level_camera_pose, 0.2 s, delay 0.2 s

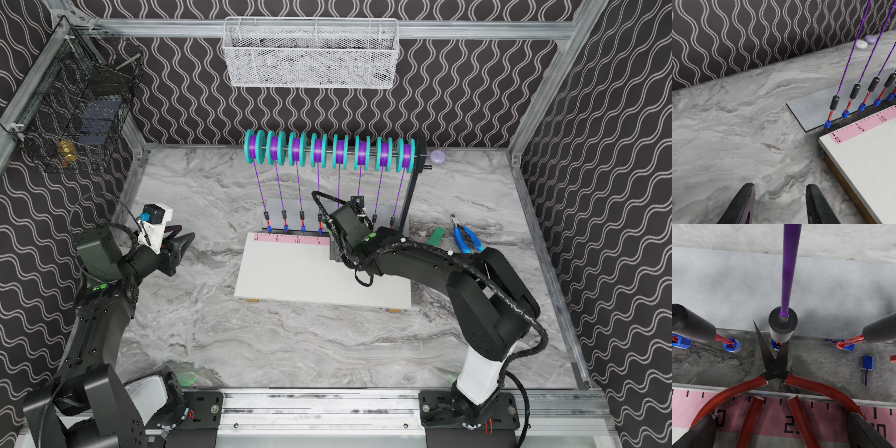R 55 838 497, -1 80 61, 100 0 1, 78. L -320 739 460, 45 37 81, 87 0 -49, 32. Camera 921, 1 83 55, 100 -1 0
R514709374499580561600500501078 L420685365545537581587500451032

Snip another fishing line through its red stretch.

hold
